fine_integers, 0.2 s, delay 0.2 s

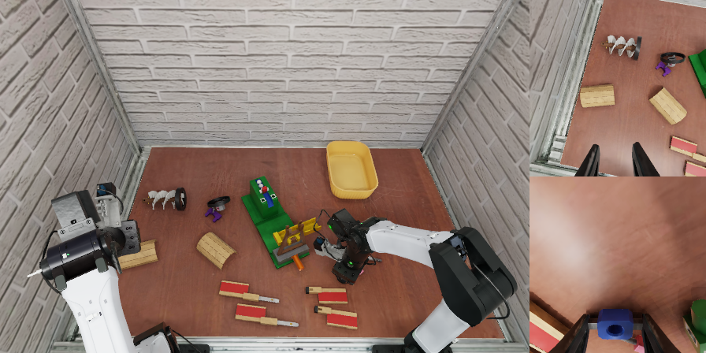R 226 -172 16, 0 1 -100, 82 -58 0, 50. L 208 380 283, 60 12 -79, 20 -98 0, 28. Camera -131 70 901, 63 0 -77, 0 -100 0
22628,-17242,1550,-27822,-14415,-129,4956,20752,38036,28280,-28961,-2856,-9953,2800

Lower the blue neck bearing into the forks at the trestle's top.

23934,-16805,4740,-28035,-13750,-1253,4486,20753,38031,28277,-28982,-2857,-9943,2775
